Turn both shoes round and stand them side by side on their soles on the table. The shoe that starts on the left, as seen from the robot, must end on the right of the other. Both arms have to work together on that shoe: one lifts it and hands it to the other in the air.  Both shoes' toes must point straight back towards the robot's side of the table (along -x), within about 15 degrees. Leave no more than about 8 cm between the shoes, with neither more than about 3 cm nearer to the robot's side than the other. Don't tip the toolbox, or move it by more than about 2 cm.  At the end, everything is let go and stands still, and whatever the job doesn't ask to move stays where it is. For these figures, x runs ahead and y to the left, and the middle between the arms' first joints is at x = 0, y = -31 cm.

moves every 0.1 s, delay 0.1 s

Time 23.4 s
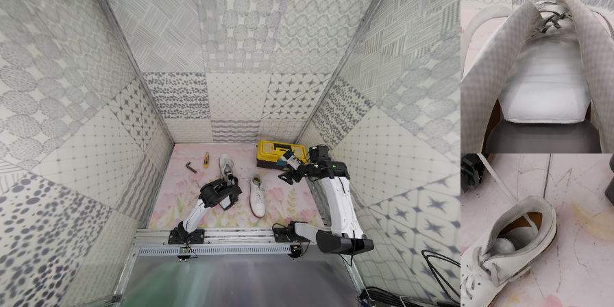C551 R574654341455578544570500572090 L499717372477512597597503522072

R496490497503497503500 L502499500
R498492497503498502500 L502499500
R499495498 L502499501
R499498498 L502499501
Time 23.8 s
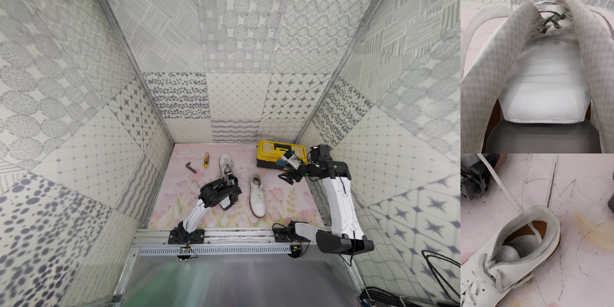C551 R573652341452576544568500573090 L499717372478512597597503522072

R500498498 L502499500
R500498498 L502499501
R500498498 L502499501
R500498498 L502499501
R500498498 L502499501
R500498498 L502499501
R500498498 L502499501
L502499500
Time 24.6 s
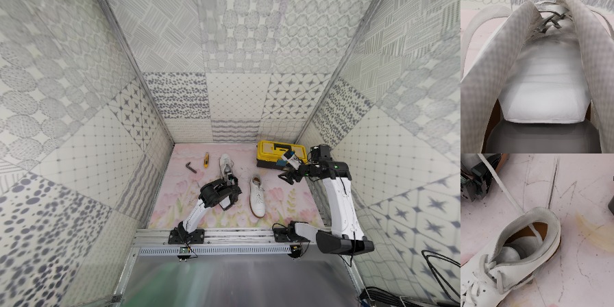C551 R573651340452575545568499574090 L499717372478512597597503522072

L502499500
L502499501
L502499501
L502499501
L502499501
L502491499
L502483497501502499490
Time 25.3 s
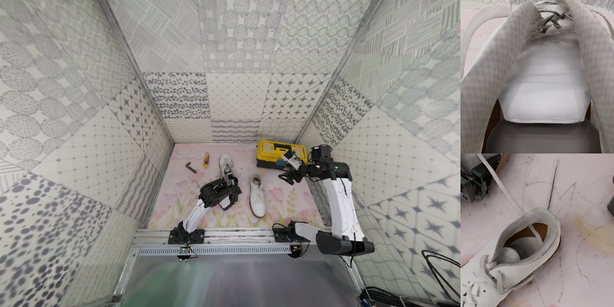C551 R573651340452575545568499574090 L499717372478513597598503522072

L503469494
L502456492503501500490
L502456492504499499490
L501447491506497497490
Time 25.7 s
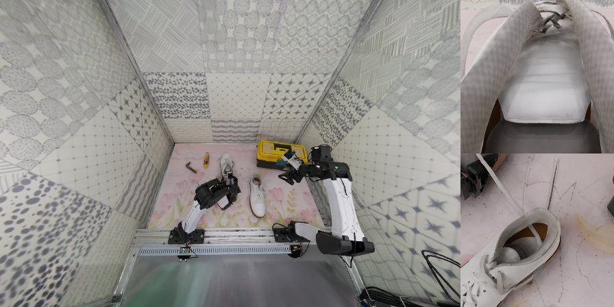C551 R573651340452575545568499574090 L500713371484517597599506515072

L498442491507495497490
L496437490508495497490
L495432489509494496490
L494431489509494496490
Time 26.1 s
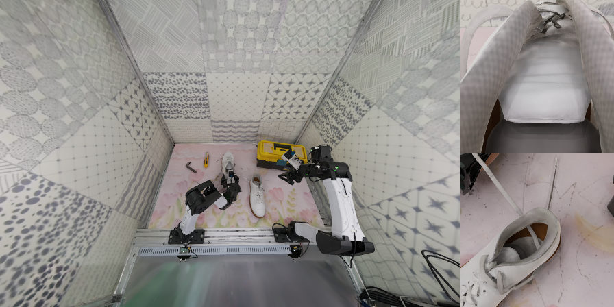C551 R573651340452575545568499574090 L502702369489517598599507510072

L492432488508494496490
L490432487508494496490
L490432486508494495490
L490432485508494495490
